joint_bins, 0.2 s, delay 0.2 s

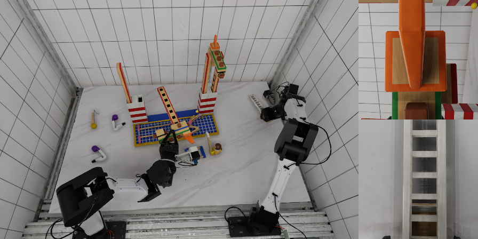R joints -24 137 115 -50 -14 -37, 510 -483 24, 37 10 -92, 27 -96 0, 53. L joints -61 97 37 66 -51 94, 309 9 208, 98 -18 6, 5 -1 -100, 31. Camera -99 -2 933, 55 -2 -83, -4 -100 0

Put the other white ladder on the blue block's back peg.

128 128 128 128 128 128 146 128 128 128 128 128 128 0
